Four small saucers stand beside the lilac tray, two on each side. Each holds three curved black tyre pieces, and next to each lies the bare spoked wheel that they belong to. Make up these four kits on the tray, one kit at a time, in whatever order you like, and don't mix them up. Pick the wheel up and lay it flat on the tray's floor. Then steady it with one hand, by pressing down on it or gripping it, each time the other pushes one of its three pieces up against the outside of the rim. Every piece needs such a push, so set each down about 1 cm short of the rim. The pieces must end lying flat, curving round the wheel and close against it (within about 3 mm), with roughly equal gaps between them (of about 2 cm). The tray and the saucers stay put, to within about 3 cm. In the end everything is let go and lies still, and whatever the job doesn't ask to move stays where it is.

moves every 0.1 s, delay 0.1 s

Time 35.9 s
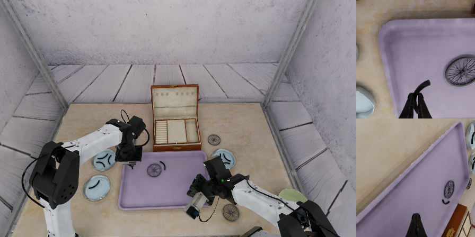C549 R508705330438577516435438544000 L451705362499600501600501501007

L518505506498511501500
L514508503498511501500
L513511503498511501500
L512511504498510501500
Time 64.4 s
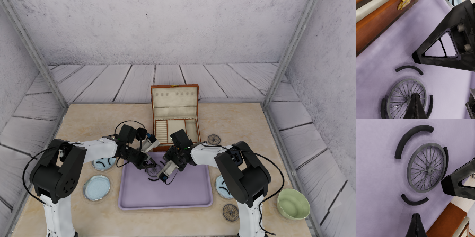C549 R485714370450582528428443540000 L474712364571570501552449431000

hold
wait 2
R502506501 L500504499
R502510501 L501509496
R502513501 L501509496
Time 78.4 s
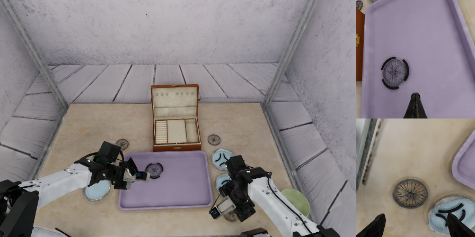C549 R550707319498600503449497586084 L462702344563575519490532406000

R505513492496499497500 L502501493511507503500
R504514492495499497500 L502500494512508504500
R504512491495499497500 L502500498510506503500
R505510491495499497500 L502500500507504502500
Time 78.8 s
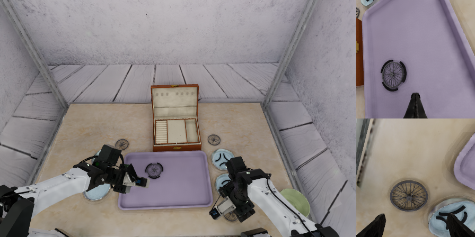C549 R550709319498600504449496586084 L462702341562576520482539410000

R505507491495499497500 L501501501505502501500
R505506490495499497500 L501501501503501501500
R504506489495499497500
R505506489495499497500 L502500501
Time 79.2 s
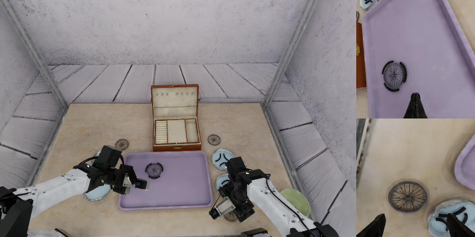C549 R550710320498600504449496586084 L462702341562576521479542412000

R504505490495499498500
R503503493496499498500
R502501495497499499500
R501500496
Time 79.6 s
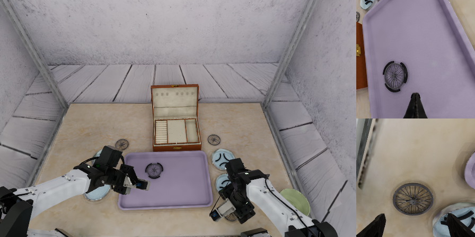C549 R551711318500600501449499586084 L463702341561576522479543412000

R501500497
hold
hold
hold
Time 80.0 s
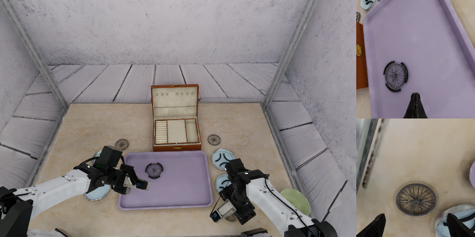C549 R551711317501600499448501585084 L463702341562576523479543413000

hold
R497505502 L500500494506505502500
R494510504 L500501488512509504500
R495514505 L500501484517514506500
R496515507 L500500485520516508500
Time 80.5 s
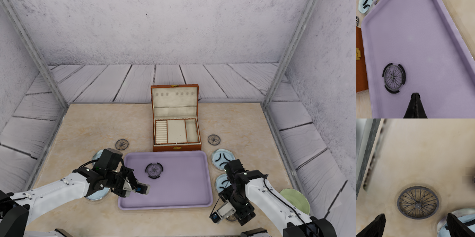C549 R551713316501600497447503585084 L463703338561575523473548416000

R497513508504502501500 L500501488521516509500
R497512509504502501500 L499502489521516510500
R497510509504502501500 L498506494521516510500
R497509508503502501500 L498508498521516511500
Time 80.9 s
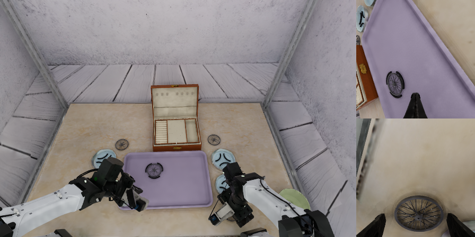C549 R551717316501600497448503585084 L463703332560575527456560433000

R497506507503501501500 L498509503521516511500
R497506507503501501500 L499507505522517511500
R497506506503501501500 L499502506517512508500
R497506506503501501500 L500500506511507505500
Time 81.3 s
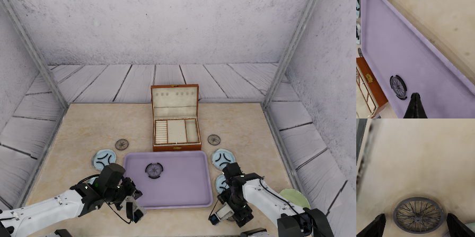C549 R551718316501600497448503585084 L463706331557576532440564453000

R497506506 L500498506506504502500
R497507506 L500499504504502501500
R497507506502501501474 L500499503
R497506506502501501474 L500500502
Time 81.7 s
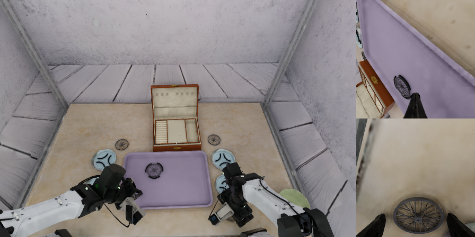C549 R550718317501600498447502585078 L463705332556575534436566460000

R499503504502502500486 L500500502
R500500501501502500495
R500497501500502499495
R500494501500502499495
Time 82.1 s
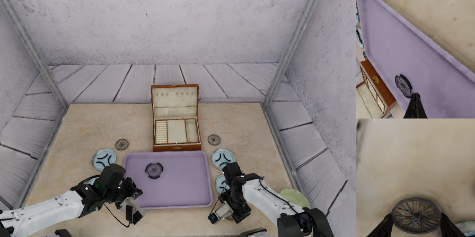C549 R550718318500600500447500585064 L463705332556575535435566462000

R500482501500502499505
R499470501
R495465507501508500500
R492467508501514500500
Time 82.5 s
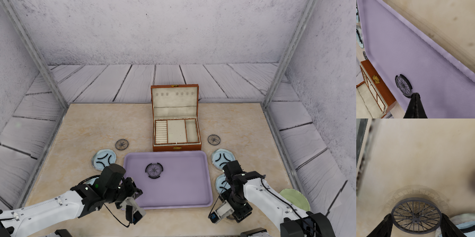C549 R550713318501600500448501586064 L463705332556575535435566462000

R483476513499519500500
R475481519499521500500
R476486521499519500500
R474491525501520500500
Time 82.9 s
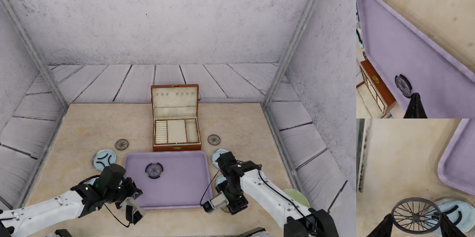C549 R544706322501600499459502591064 L463705332556575535435566462000

R471493528502520501500
R467495530502519501500
R465496534503520501500
R463496537504521501500
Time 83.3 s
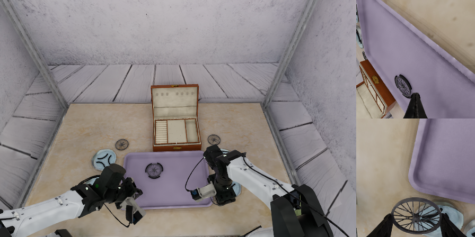C549 R536705328503600496473504596064 L463705332556575534435566462000

R463496537504520502500
R462496538504520502500
R462496537504520502500
R463497535504519502500
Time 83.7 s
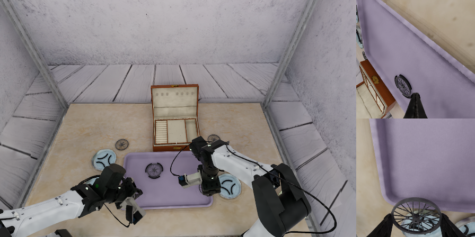C549 R526705338503600497490504599064 L463705332556575534435566462000

R463497534503519502500
R463498533503520501500
R464498532502519501500
R464499531502519501500
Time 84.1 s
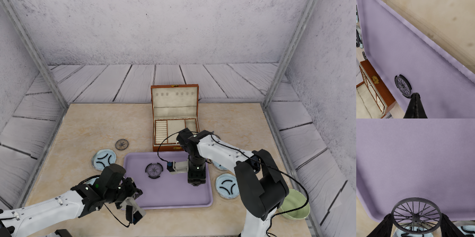C549 R514705348502600498506502600064 L463705332556575534435566462000

R466500529501518501500
R468500527501517501500
R476500519501514501500
R481505514501514500500
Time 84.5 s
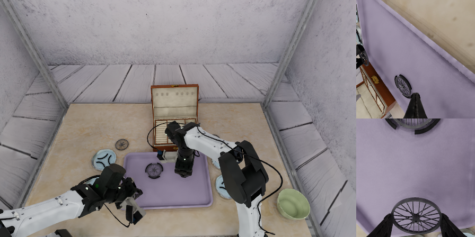C549 R505705357502600499520501598064 L463705332556575534435566462000

R484508512500513500500
R484511513501513501500
R485510513501511501500
R486508512502510501500
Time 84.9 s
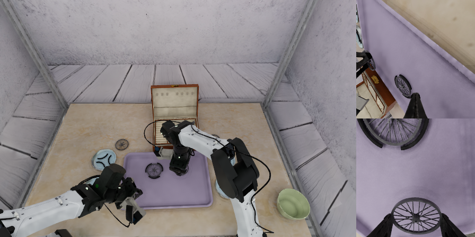C549 R501708359503600497531502595064 L463705332556575534435566462000

R486503511503507502500
R489504508503508502500
R491506508503510502500
R491509508503511502500
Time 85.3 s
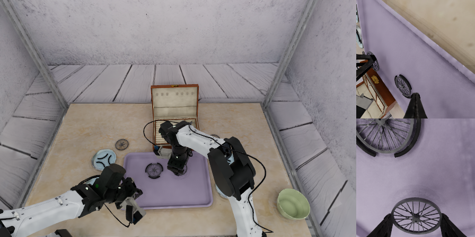C549 R500710360503600497538502593064 L463705332556575534435566462000

R492512507503512502500
R493512506502510502500
R494510505502507501500
R493507505502505501500
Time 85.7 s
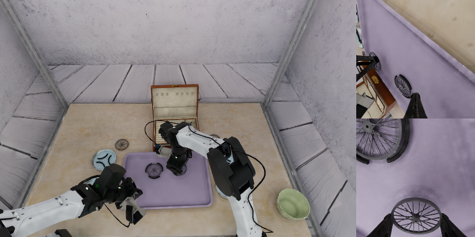C549 R500711361503600498546501589064 L463705332556575534435566462000

R493506505502503501500
R494506505
R494506505
R495505504
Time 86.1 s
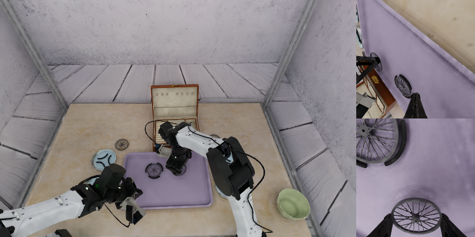C549 R499712361502600498548500588064 L463705332556575534435566462000

R496502503
R498500503
R499499502
hold
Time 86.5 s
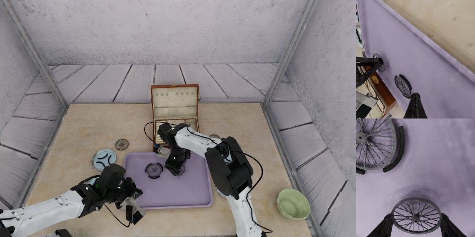C549 R498713362502600499549500587064 L463705332556575534435566462000

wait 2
R500503501
R500507501
R500510500
R500511499
R501509498
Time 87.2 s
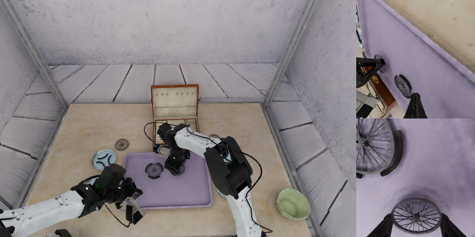C549 R498714363501600500549499587064 L463705332556575534435566462000

R501507498
R502505498
R502504497
R503504497
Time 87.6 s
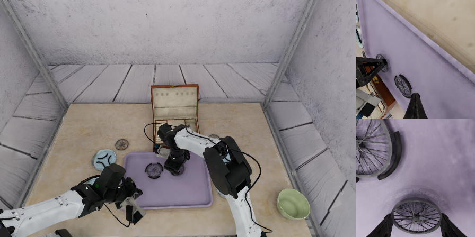C549 R497715363501600501549499587064 L463705332556575534435566462000

R503505496
R502505497498500500517
R501504498499500500517
R499491502501500501511
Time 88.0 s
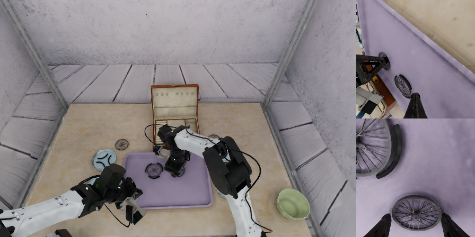C549 R498717362502600500549500587074 L463705332556575534435566462000

R497478504502500503500
R499476502501500502500
R500475500500500501500
R506469499500494501500
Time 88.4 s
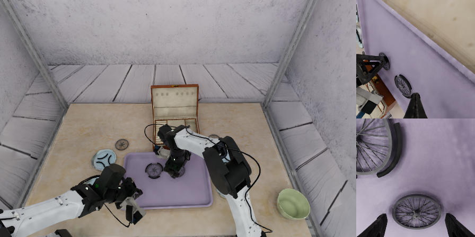C549 R498716362502600499549500587080 L463705332556575534435566462000

R511464498501488501500
R523463496501484502500
R534465495502482503500
R540472493502484502500
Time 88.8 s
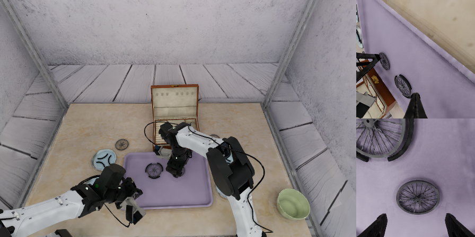C549 R502711361503600498540501592080 L463705332556575534435566462000

R543481490501484502460
R540487490501483502460
R542489491502483502464
R529488496503486503484
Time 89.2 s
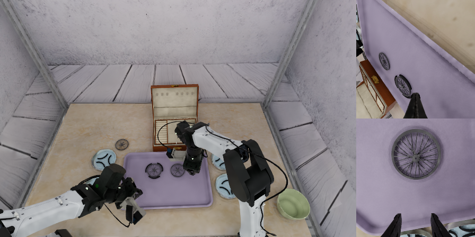C549 R516708357504600496528503596037 L463705332556575534435566462000

R528487498504486503491
R531488497504485503500
R539489493503484503500
R532489496503487503500
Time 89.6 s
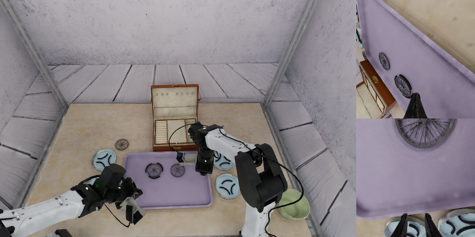C549 R527707354503600496518503598025 L463705332556575534435566462000

R530490497504486503500
R531492495503484503500
R536493492503484502500
R530492495503486502500
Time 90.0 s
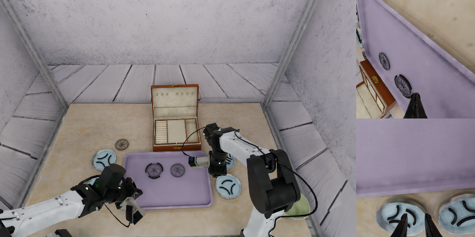C549 R539707352503600496507504600025 L463705332556575534435566462000

R522496497503485502500
R517501498503485502500
R515504497502486502500
R514502498503488502500
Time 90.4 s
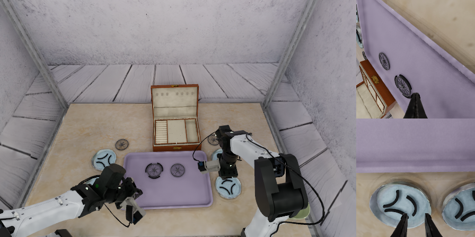C549 R547709350502600496496504600025 L463705332556575534435566462000

R511499500504490502500
R506496501504492502500
R503497502504492502500
R500498502503491502500
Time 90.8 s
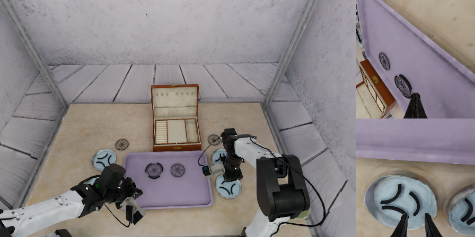C549 R550711349502600497488504599025 L463705332556575534435566462000

R500501501502491502500
R500502501502490502500
R500503501502491502500
R500501500501493501500
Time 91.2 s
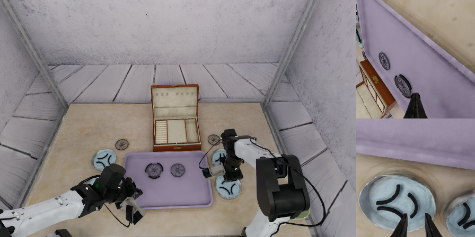C549 R550712350502600498480502598025 L463705332556575534435566462000

R500499500501496501500
R500498499500497501500
R500498499
R501498498
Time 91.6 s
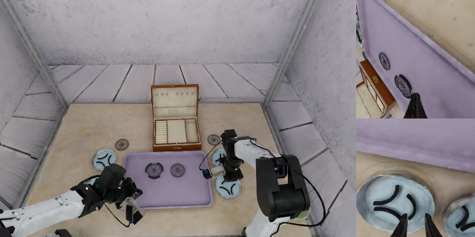C549 R550713350502600499477501597025 L463705332556575534435566462000

R501498498
R501498498
R500498498
R500498498
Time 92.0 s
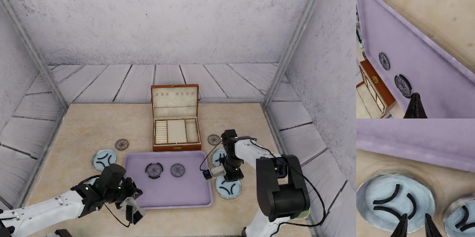C549 R551713350502600499475501597025 L463705332556575534435566462000

R499498498
R499498499
hold
hold
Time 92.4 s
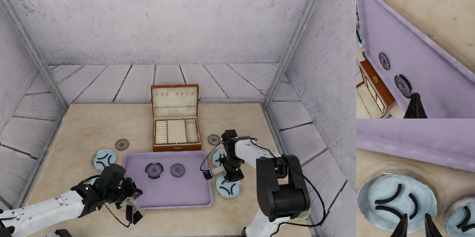C549 R551713350501600498475502597025 L463705332556575534435566462000

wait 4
R500499502
hold
hold
hold
R500503502501502500500
R499506502501503500500
R499510502501503500500
R499514500
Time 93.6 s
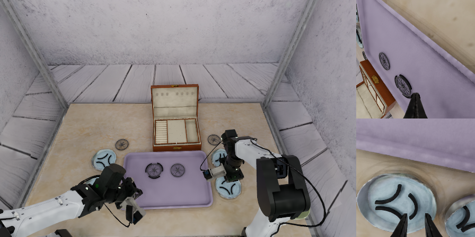C549 R551713350501600499476501597025 L463705332556575534435566462000

R500518497
R500520494498502500500
R500519495497501500500
R500517495496501500500
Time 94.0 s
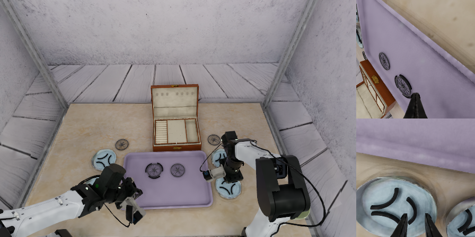C549 R551715350501600501477500597025 L463705332556575534435566462000

R500515495496501500500
R500512495497501500500
R500511495497501500500
R501511494497501500500
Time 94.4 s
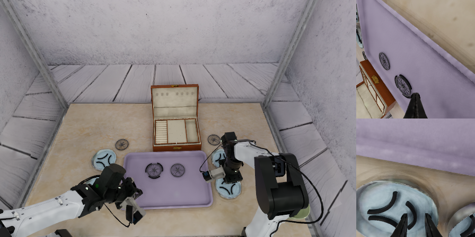C549 R550717350500600500477500597025 L463705332556575534435566462000

R501511494497501499500
R501511493497501499500
R500509495497501499482
R500508495497501499482
